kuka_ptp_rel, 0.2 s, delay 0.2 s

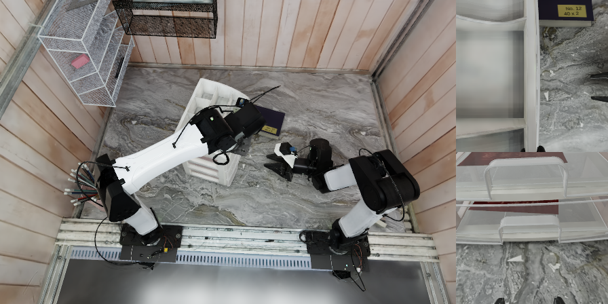R joints 18 96 20 45 -51 -25, 262 -81 60, 27 91 -31, 96 -28 -1, 32. L joints -56 90 91 -68 -19 -37, 245 40 225, 48 -13 -87, -27 -96 -1, 5. Camera -166 42 934, 47 2 -88, 4 -100 0

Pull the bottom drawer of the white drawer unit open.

R: GRIP(30.9)
L: PTP_REL {A1 0.06, A2 0.00, A3 0.00, A4 -0.06, A5 0.01, A6 -0.09}
L: GRIP(0.0)
